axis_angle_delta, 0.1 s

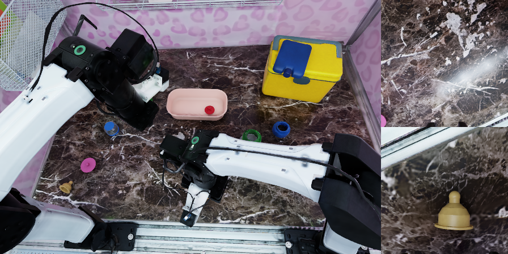R 124 7 64, -13 1 -99, 38 92 -4, 58. L 258 153 226, 13 -8 -99, -54 -84 -1, 18. Camera -4 -8 699, 46 9 -88, 4 -100 -8

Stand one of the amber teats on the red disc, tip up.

right position: 0.0 0.6 -2.0; rotation: 0.55 -0.23 -0.80 1.9; gripper: 5.9
left position: 0.0 0.0 0.0; rotation: 0.05 -0.35 -0.93 0.1; gripper: 1.9
